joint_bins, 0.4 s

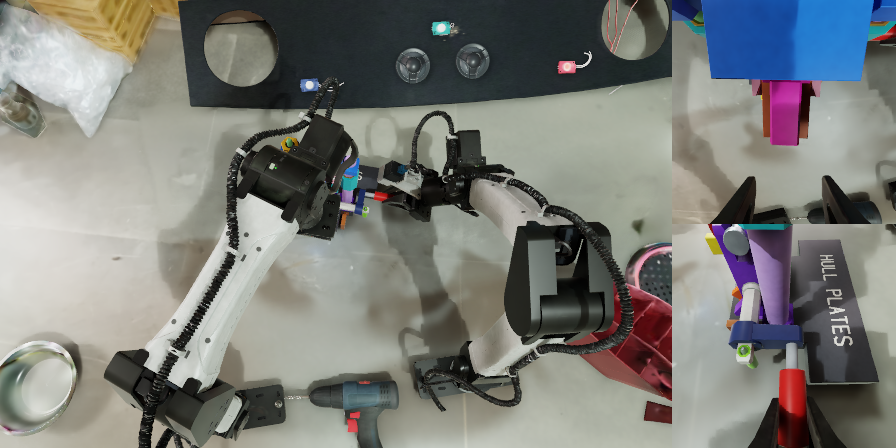R joints -5 106 61 -29 -48 -68, 370 -140 73, 25 72 -65, 94 -34 -1, 18. L joints -35 103 105 -83 -4 -16, 297 33 220, 17 -3 -99, -33 -94 -3, 47. Camera 87 17 829, 30 -5 -95, -15 -99 0

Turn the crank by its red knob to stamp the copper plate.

128 128 128 128 128 128 46 128 128 128 128 128 128 130
